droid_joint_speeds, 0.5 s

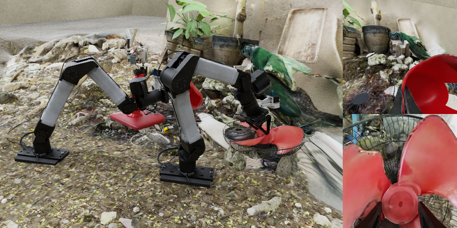R joints -52 74 54 -42 11 1, 163 -564 133, 14 -48 -87, -85 -51 15, 57. L joints -62 122 68 63 -19 1, 329 -187 223, 74 -66 15, -67 -74 3, 5. Camera -841 -418 622, 89 19 -41, 21 -98 0

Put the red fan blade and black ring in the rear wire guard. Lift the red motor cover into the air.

[0.00, 0.00, 0.00, 0.00, 0.00, 0.00, 0.22, 0.00, 0.00, 0.00, 0.01, 0.00, 0.00, 1.00]
